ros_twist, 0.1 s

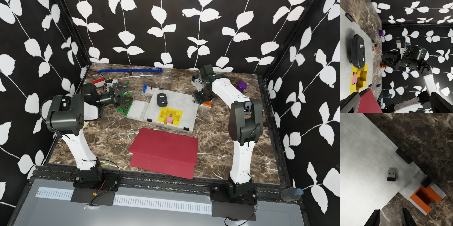R 441 -142 92, 26 17 -95, 52 -86 -1, 27. L 392 213 167, 42 -91 -1, 2 -1 100, 84. Camera -175 -28 909, 54 4 -84, 9 -100 2

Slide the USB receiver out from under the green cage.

right_twist: {linear: {x: 0.021, y: 0.018, z: 0.006}, angular: {x: -0.01, y: 0.00, z: -0.05}}
right_gripper: {position: 0.027}
left_twist: {linear: {x: 0.000, y: 0.000, z: 0.000}, angular: {x: 0.00, y: 0.00, z: 0.00}}
left_gripper: {position: 0.084}
